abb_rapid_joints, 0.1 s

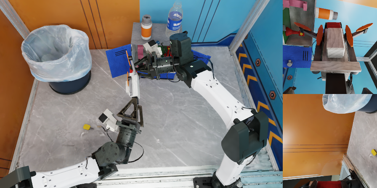R joints 23 109 98 -17 -63 60, 397 23 309, 3 98 -21, 9 -21 -97, 27. L joints -65 78 32 61 -44 -89, 262 21 284, 93 -33 18, -11 21 97, 80. Camera 2 18 860, 47 -3 -88, -5 -100 0
T_ROB_R: MoveAbsJ [22.6,109.0,98.3,-16.5,-63.0,60.1], vmax, fine, tool0;
T_ROB_R: g_MoveTo 27.4;
T_ROB_L: MoveAbsJ [-65.1,78.3,32.1,60.6,-44.4,-88.6], vmax, fine, tool0;
T_ROB_L: g_MoveTo 79.8;

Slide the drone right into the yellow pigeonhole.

T_ROB_R: g_MoveTo 0.0;
T_ROB_L: MoveAbsJ [-65.2,78.4,33.3,60.2,-47.6,-88.7], vmax, fine, tool0;
T_ROB_L: g_MoveTo 80.0;
